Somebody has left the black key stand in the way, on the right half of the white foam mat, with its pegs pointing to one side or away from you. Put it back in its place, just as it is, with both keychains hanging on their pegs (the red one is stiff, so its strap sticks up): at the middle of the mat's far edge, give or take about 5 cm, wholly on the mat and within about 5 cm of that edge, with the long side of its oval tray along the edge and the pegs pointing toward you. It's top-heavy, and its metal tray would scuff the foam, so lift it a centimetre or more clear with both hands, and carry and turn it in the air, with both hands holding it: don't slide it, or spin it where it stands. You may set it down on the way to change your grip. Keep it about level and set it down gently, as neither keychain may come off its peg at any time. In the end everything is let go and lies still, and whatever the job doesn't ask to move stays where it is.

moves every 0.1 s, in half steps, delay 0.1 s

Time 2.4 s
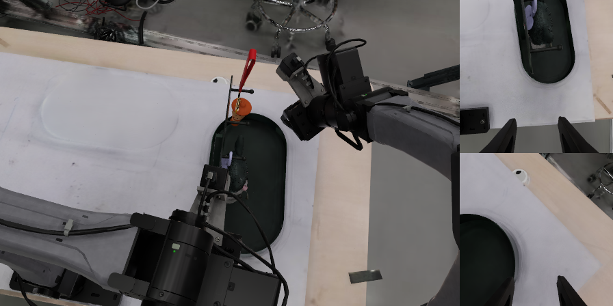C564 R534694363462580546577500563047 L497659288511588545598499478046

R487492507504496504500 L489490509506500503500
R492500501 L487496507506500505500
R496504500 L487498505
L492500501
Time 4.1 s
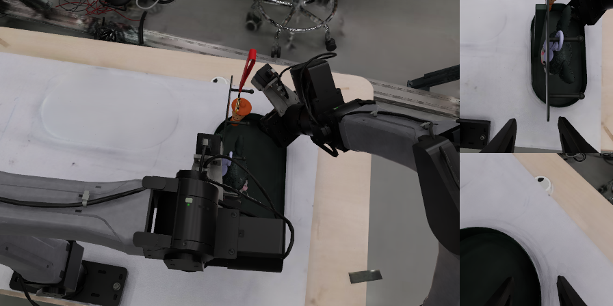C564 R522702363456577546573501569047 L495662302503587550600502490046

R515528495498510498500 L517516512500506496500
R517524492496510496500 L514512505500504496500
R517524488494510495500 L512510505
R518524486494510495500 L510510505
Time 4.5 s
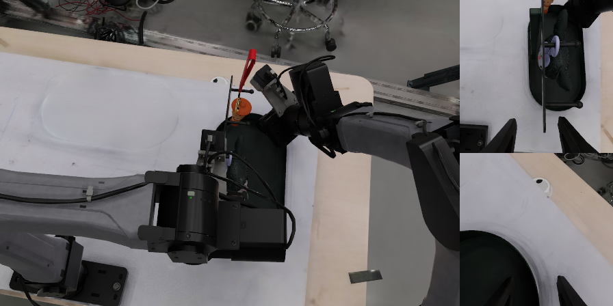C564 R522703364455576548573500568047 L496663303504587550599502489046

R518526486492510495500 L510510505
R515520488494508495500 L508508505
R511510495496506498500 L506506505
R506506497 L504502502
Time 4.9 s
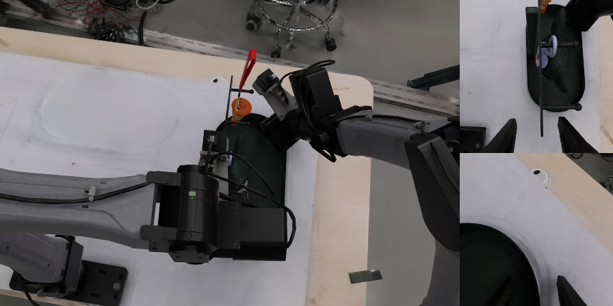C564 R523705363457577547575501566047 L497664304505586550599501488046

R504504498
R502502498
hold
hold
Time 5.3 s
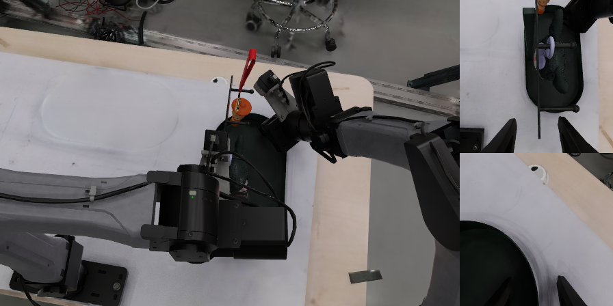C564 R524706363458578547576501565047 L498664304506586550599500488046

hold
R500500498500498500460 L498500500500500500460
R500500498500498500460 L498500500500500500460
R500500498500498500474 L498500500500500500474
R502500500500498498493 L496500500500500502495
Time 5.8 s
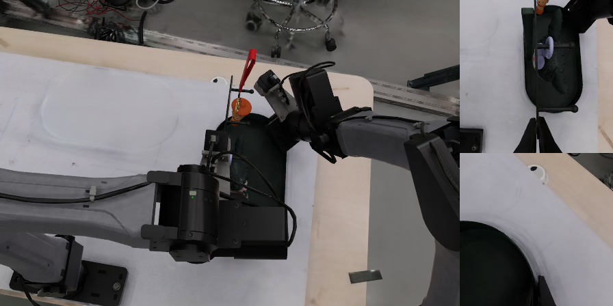C564 R524706363459578548577501564007 L498665304506586550599500488004

R500500498500496498494 L494500499
R498500496500494500494 L492500499
R496500496500494500494 L494500499
R496486500502494500494 L492488501
R496474502502494500494 L492476503502502504497
R496452504504496500494 L492458503504502504497
R495432508506496501494 L491440505506502505497
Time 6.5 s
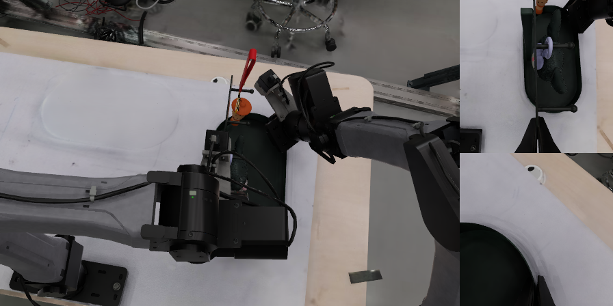C564 R524706363460578548577501563006 L498664304507586550599499488003

R495422508506496503494 L491430505506502505497
R495412514510496503495 L489428509508504505497
R498418522514502503495 L480442518512508505497
R499428526514508503495 L473454523512514505497
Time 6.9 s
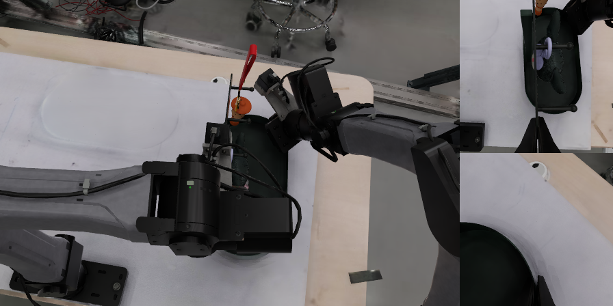C564 R524703361460580545577502564006 L499659303507588548599499489003

R503434528514516503495 L460462532512522505497
R507432529515524506495 L449462541512530503497
R511432529516534504495 L434464553512540503497
R515430530518540504495 L427464561512546503497
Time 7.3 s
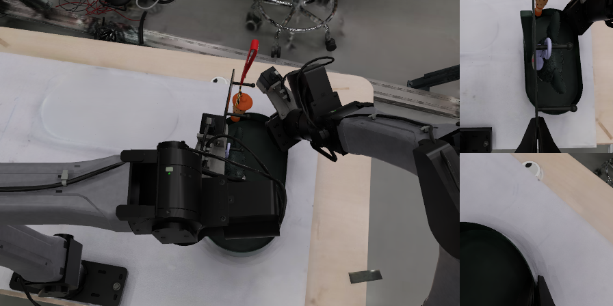C564 R525703361464581547582502558006 L495658306510588547598499481003

R518432524518546504495 L426464569512552503497
R520434520518550502495 L428466573514554501497
R518436520518538502495 L448468555514542501497
R520438516518538502495 L452470557514544501497
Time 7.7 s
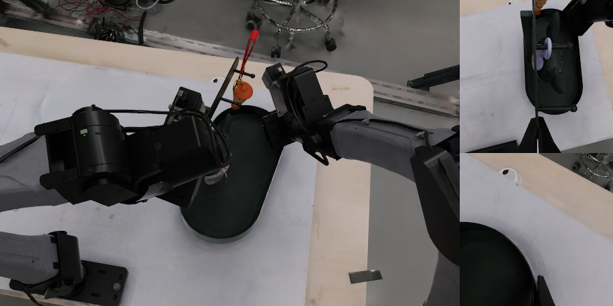C564 R526702362476581554592501539006 L485657316521588542591498460003

R523440512516542502495 L453470565516546502497
R523442512516536500495 L462472554514540499497
R519438510516538500495 L460470556516544500497
R519436508516542498495 L459468566518548500497
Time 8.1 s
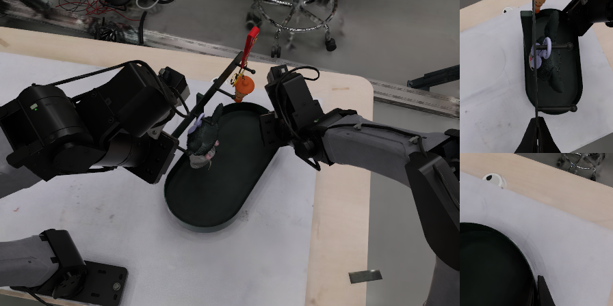C564 R527701361485580558597501523006 L478656323528589537583497444003

R523436512518536498495 L466470555518540500497
R521434512519540496494 L467468563520544498497
R523436510517548496494 L468466575522550498497
R525436513517540496494 L477466566520544498497
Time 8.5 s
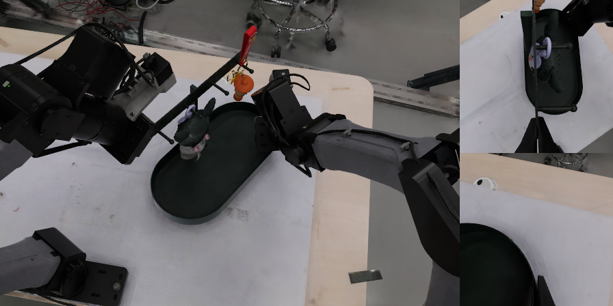C564 R527701358495580560600501507006 L471656330535589530573494432003

R523440510517546496494 L480464574522548500497
R516446504515550495494 L475462582524554503497
R510448499515558494494 L470462595522560500497
R506454497515562494494 L469466601522566500497
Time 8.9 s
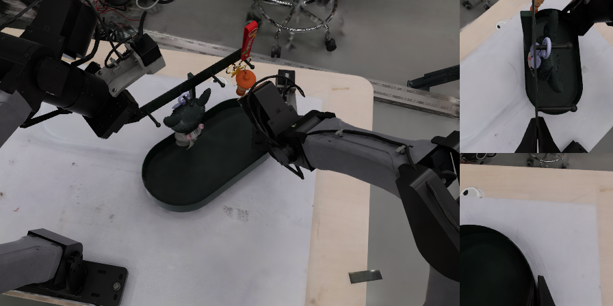C564 R527698357507580560599501488006 L467655339543588522559492420003

R503460488513564493494 L475470602524568501497
R504458482513566491494 L479470600524568497497
R504456482515564490494 L486470595525566495497
R506456481515562488494 L493470590525564493497
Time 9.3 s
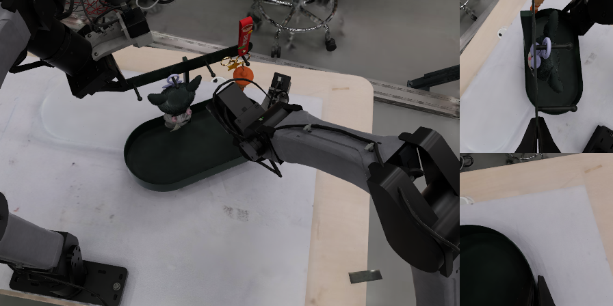C564 R523698354521581555593501464006 L460655353546588510537491408003

R510456481515556488494 L502472577523558490497
R514454483515550488495 L507472567521552490497
R519454488515542488495 L510474553519542488497
R521452490516534486495 L511474545519534488497
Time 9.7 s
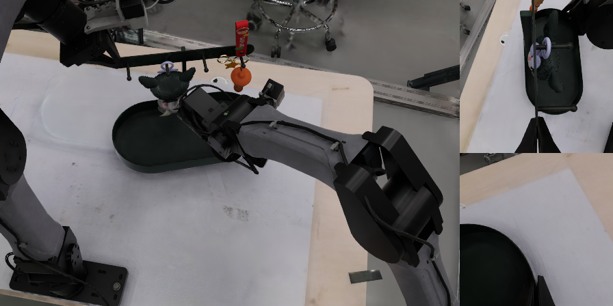C564 R518698351532581550584500445006 L457655363546589501516493401003

R526456497514526485495 L513478532518526486497
R530462501516520486495 L513482526517518488497
R532474505516516486495 L516496522515514488497
R529486507516512486495 L516508522513510487497
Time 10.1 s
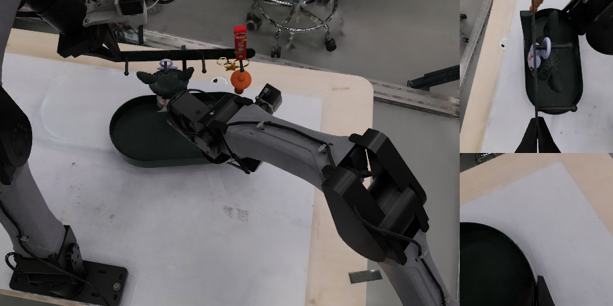C564 R517698349536581547579500439006 L457655365547588499507495400003

R531502509513510487495 L516524518511508487497
R533512512513506487495 L515534514511504489497
R529516515515504490495 L513532509513500491497
R524512523519502492495 L511520509517498494497
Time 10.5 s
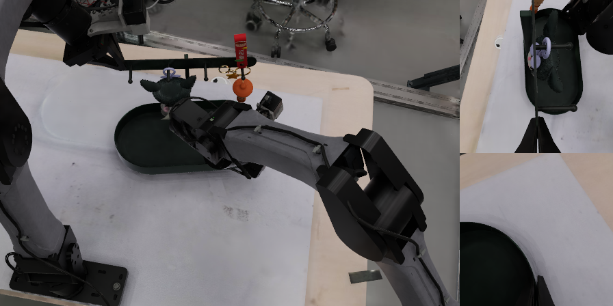C564 R519703347538581545579496439006 L458661365549587496506492400003

R518506524517502494495 L511506511517498494497
R518508520513502495495 L511510513511498493497
R517510514508502497495 L513514513507498495497
R517514510506502497496 L513518513505498494497
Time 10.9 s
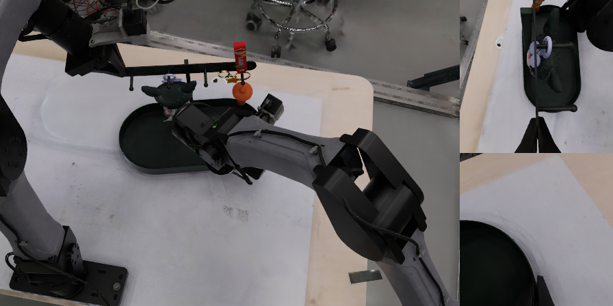C564 R520705349539578550580499440005 L458664364549587501506497400003

R515518506 L513518511505496494497
R514522503 L511520511503496494497
R514514503 L511512511
R514508501 L511506511
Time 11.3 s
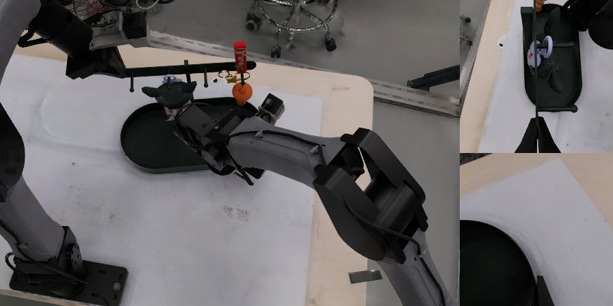C564 R520705350538577551580499440005 L458664364549587503507500400003

R514508501 L511506511
R514508501 L511506511
R514508501 L513506511
R514508501 L513506511
R514508501 L513506511
R514508501 L511506511
R514508501 L509506511
R514508501 L509506511
R514508501 L509506511
R514508501 L507506509
R514508501 L507506507
R514508501 L507506507
R514508501 L507506507
R514508501 L507506507
R514508501 L507506507
R514508501 L507506507
R514508501 L507506507
R514508501 L507506507
R514508501 L507506507
R508498501500500500540 L504498504500500500540
R500488500500498502540 L500490500502502502540
R498464496500498502528 L480476498504502502529
R496434498 L461456492506504503500
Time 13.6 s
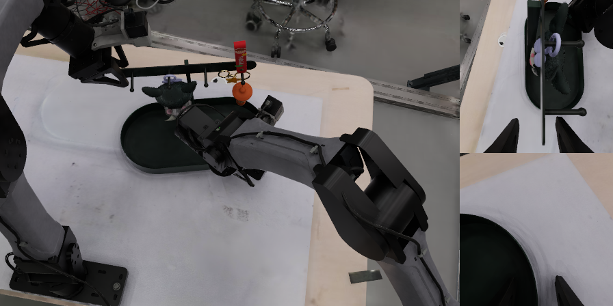C564 R520707349537579550582499442044 L458666365549587503509498400042

R494404485506496505500 L439448486506496503500
R491374471507490509500 L422450478504490502500
R496380445510462519500 L442482462500460502500
R503406416511434525500 L469504450500436502500
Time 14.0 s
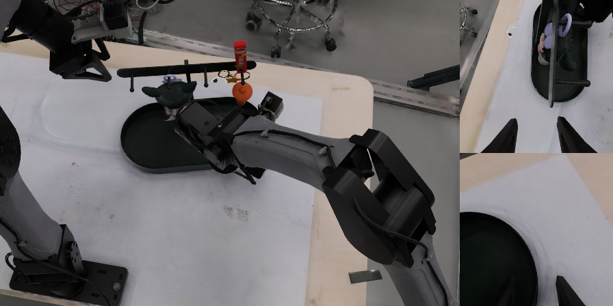C564 R519701347532580550584501446045 L449664366549587507517498402045

R491440431510410517500 L488516444502416502500
R454448475516396516500 L490510463512406503500
R424446516520386516500 L488506485518404504500
R423446524523382514500 L483508492520402504500
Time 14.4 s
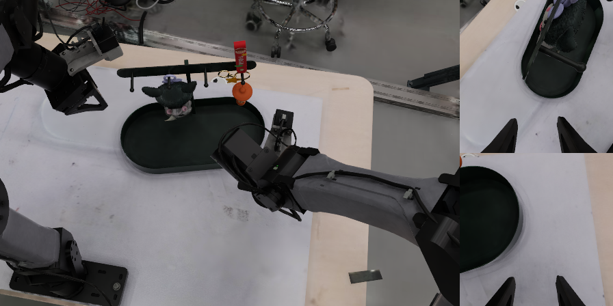C564 R522697333504584555599504486045 L446671355542589518554492416045

R429444525524380519500 L482508496522402502500
R432442519526380523500 L482506498524400503500
R430444511528376525500 L482508500526400501500
R429444507527374527500 L482508502528400499500
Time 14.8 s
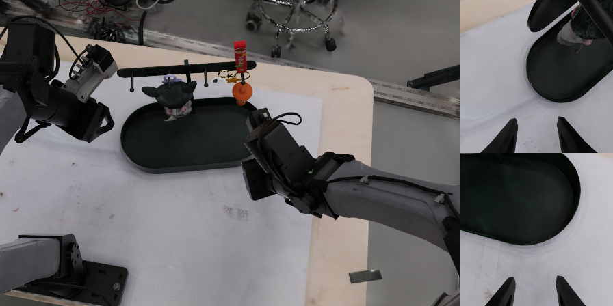C564 R516697334470583547590509542045 L446678348527590535586494449045

R429444503531374531500 L479512504528400499500
R432452499531374531500 L479512506528398501500
R432462495533376534500 L481514510530400503500
R434464495532378538500 L483518512530402505500
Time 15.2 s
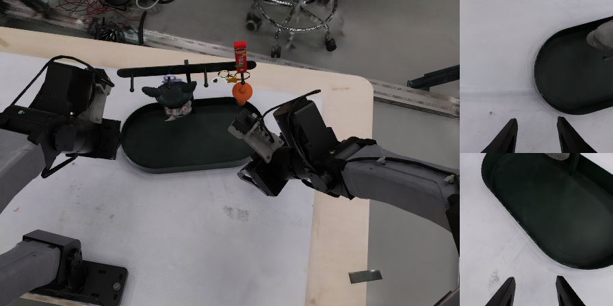C564 R510696334439575525551513585045 L447687343508590544599497489045

R445466488528392537500 L484514518529412507500
R458470481525406535500 L486510523527422509500
R472472477515436526500 L481496524525444509500
R484474478506462517500 L481480524525464507500
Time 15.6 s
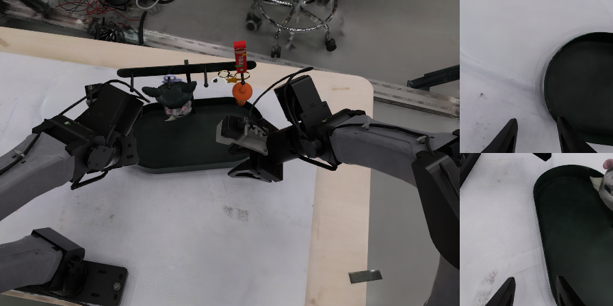C564 R503695334423563499501503600045 L448694342486588545597502526045

R492474485501482510500 L481470524524480504500
R492476495497492508500 L486470521520490504500
R494476501495496506500 L490472519516496504500
R494478503493498505500 L490474517515498506500
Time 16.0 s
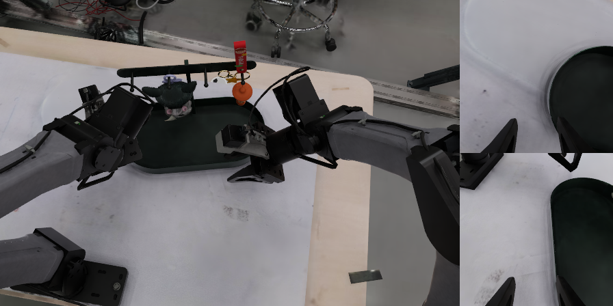C564 R502694331421560491489500599045 L447695343480586547593501537045

R495482506496500504500 L492476515514500505500
R498490502 L495478512512500503500
L499484508508502501500
L502492504
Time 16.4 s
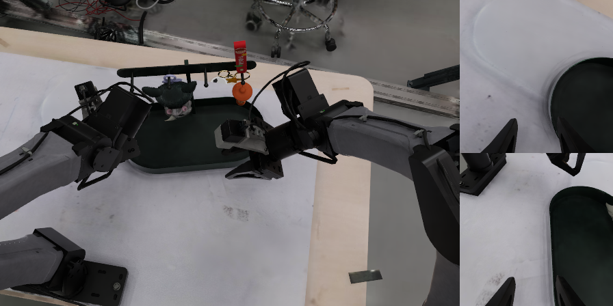C564 R501692332419558490488500599045 L446692344478583551592501538045

hold
hold
hold
hold
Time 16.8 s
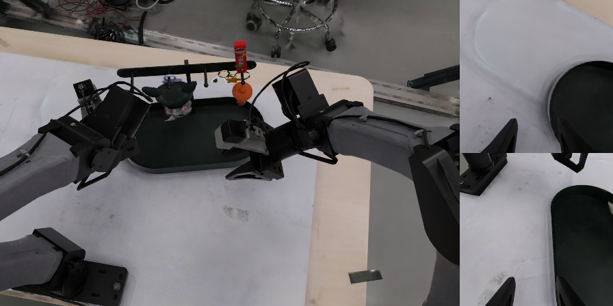C564 R501692331420558489488501599045 L446691345478582552592500538045

hold
R488508517500502500500 L509510509
R477516532502504502500 L518520522
R468534535 L519538528
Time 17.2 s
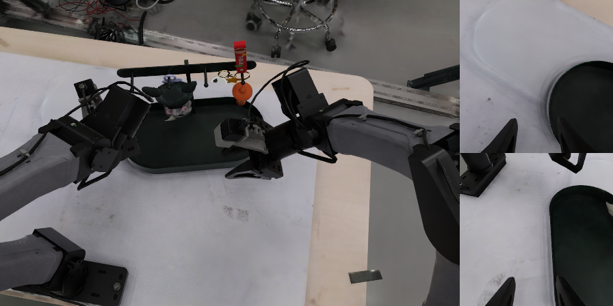C564 R501692333419558490489502599045 L446691346478582553593500537045

R467546529 L519552530498502498500
R468550519 L513554528
R468546515508502503500 L506558519
R469536509510500503500 L503554512
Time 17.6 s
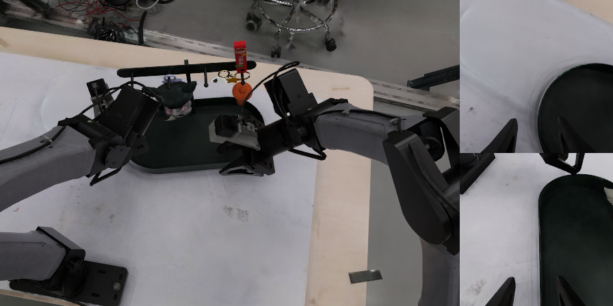C564 R498699337419558490491505599045 L449698350479582553593501536045

R471530505510500503500 L499548510
R480522502510500501500 L499534508
R486514503510500501500 L500526502
R488510501508500501500 L498520498
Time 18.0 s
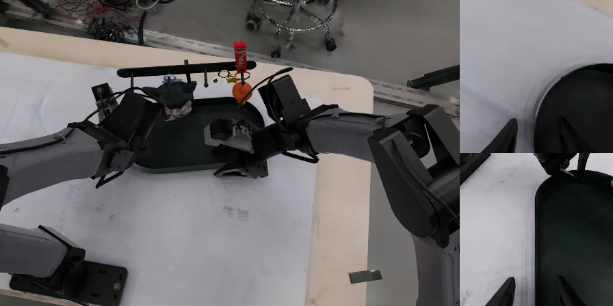C564 R496703338418557490491504600045 L449702352479581555593500536045

R490512497508500499500 L497520494494498499500
R492514495506500499500 L495522489492498499500
R492514495506500499500 L495522489492498499500
R495516493 L495518489492498499500
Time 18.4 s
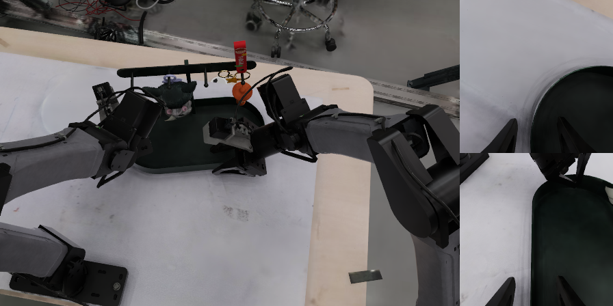C564 R494702338418556492491502600045 L449703352480581555594500535045

R501516494 L497512494
R502514496 L500506496
R504508498 L500504498
hold
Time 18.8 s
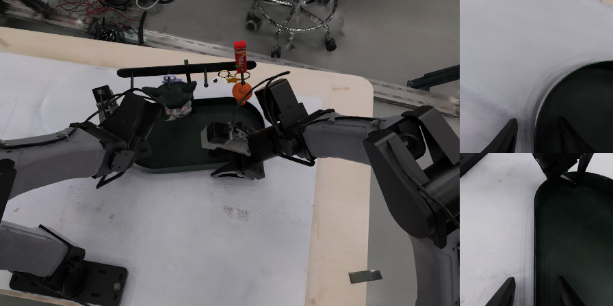C564 R494704338418557493491500600045 L449705351479582553593500536045

hold
hold
hold
R500498500498500500460 L498500500500500500460
R500498500498500500460 L498500498500500500460
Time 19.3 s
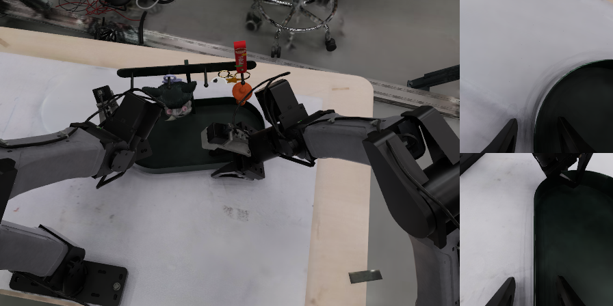C564 R494704338418557493492500600035 L449705351480583553593500536034

R500498500500500500476 L500500498500500500476
R502500500498500498494 L500500498500498500495
L500500496500496498495
R502500504 L500500496500496498495
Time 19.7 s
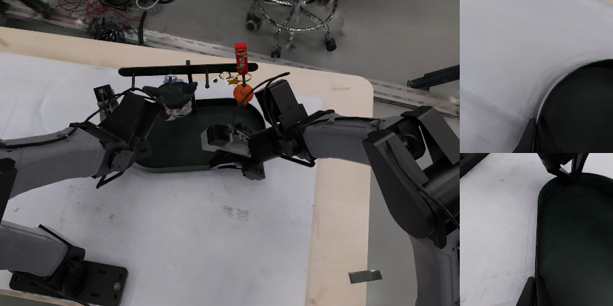C564 R494704337418557492489499599005 L449705351480582553594501534005

R502500504 L498500496
R501488508 L498488500
R501478512500504498496 L500474504502494498495
R502458516 L501454508504496498495
R502438520504504500497 L502432516508496497495
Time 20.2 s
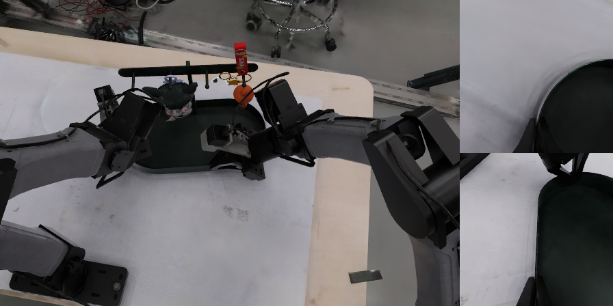C564 R494704336419557491489501599004 L449705351480583553594502534005

R500428520506504501497 L502422518508496497495
R500422522508506501498 L504420521508496497495
R491426529510508503498 L494430534513498495496
R480430536512510503498 L487436547515500495496
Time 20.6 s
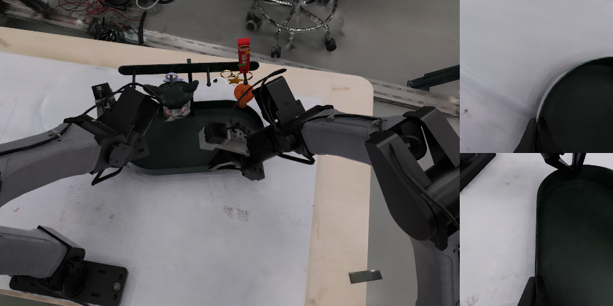C564 R494702335420558488489506599003 L448701349479585548594505533004

R459432546514514503498 L469440565519504494496
R446434557516516504498 L457438582521508496496
R429434567517520506498 L444436597523512496496
R420438576519522510498 L436432610526514499496
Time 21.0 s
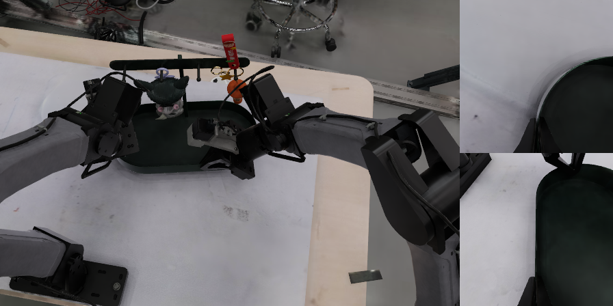C564 R488700335421561489493509599002 L443701350483588544595504530004

R428442575521520510498 L445432607528512499496
R427446579521522510498 L446434613530514499496
R423446582523522510498 L443434619532516499496
R417444586523524510498 L441432624532518499496
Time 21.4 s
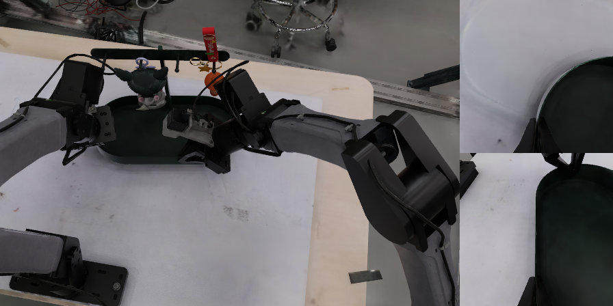C564 R477699339421561493499511599002 L434700356486589543597504524004

R412444587525526511498 L436428630532520497496
R410442587525528511498 L438428632532520497496
R427444579525526509498 L451430618532518497496
R436448576525524509498 L456432608532516497496
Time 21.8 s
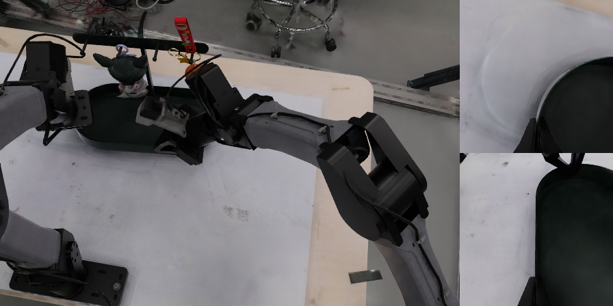C564 R465698345420561499507511599002 L423700366489590543599504516004

R438450572523524506498 L457436602533514495496
R442452570523522506498 L461438599531514495496
R451452565523522506498 L470438591531512495496
R470456557521518506498 L486442579529510495496
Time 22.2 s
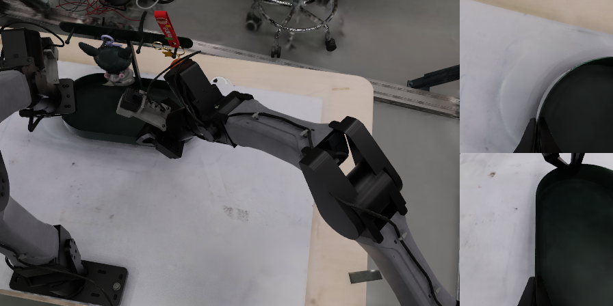C564 R457698349420560504512510599002 L416699372491589545599504511004

R480458552521516506498 L497446570529508495496
R487472547521514506498 L499460562527506495496
R489484545519512506498 L502474559527504495496
R492496541517510506498 L503488553525502495496
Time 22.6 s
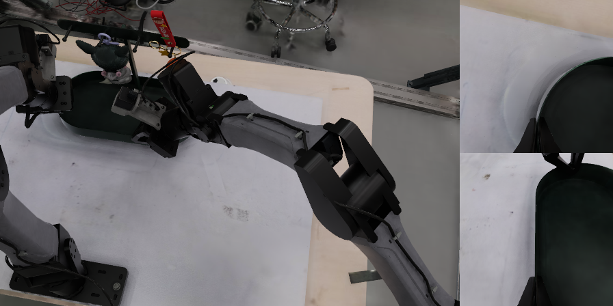C564 R455699350421561506515510598002 L415700374492589545600504509004

R494508538517508508498 L503500547523500494496
R497514532515506508498 L506506541523500494496
R497520524513504507498 L507514531519498496496
R496518518511502509498 L503514524515496495496
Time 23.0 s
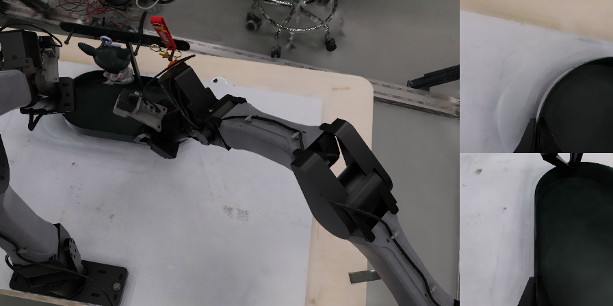C564 R456702351422562509517507598002 L416703376494587549600502508004

R495520514509500509498 L502518518508496497496
R495520510505500511498 L501522514506494497496
R493524507503498510498 L501526508502494498496
R494524503501498510498 L498528502500492498496
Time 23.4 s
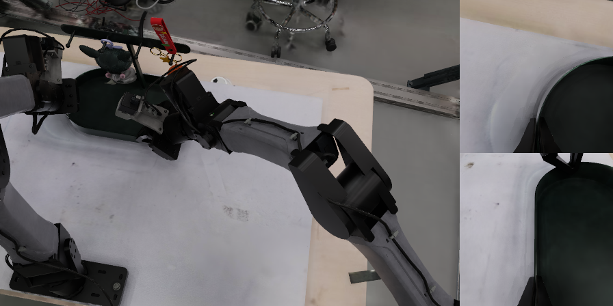C564 R456704352423562513518503598002 L417704378496585553600501506004

R494526501499496512498 L496528500498492498496
R492518501497496512498 L494518497498490500496
R492510501497496512498 L494512497498492500496
R492510501497496512498 L494512497498492500496
R492510501497496512498 L494512497498490500496
R492512501497496512498 L494512497498492498496
R492510501497496512498 L494512497498490500496
R492510501499496512498 L494512497498490500496
R492510501499496512498 L494512497498492500496
R492510501499496512498 L494512497498492500496
R492510501499498512498 L494512497498492498496
R492510501499498512498 L494512497498492498496
R492510501499498510498 L494512497498492498496
